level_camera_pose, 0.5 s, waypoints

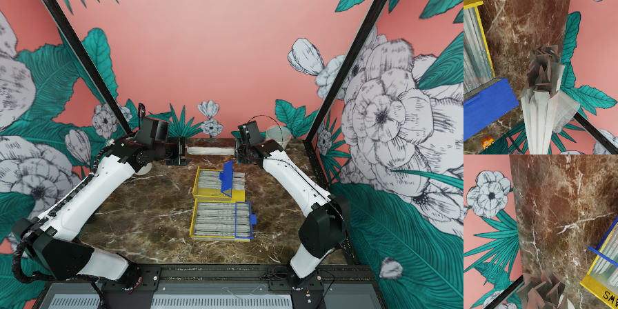R 25 562 485, -32 71 62, 0 66 -75, 8. L -163 512 439, 45 67 58, -1 -65 76, 61. Camera 799, 1 77 64, 100 -1 0
R506641371468571562500566425008 L459628360545567558499435576061

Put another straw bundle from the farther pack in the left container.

R506641371468572562501566425004 L459634365545568558500435576062
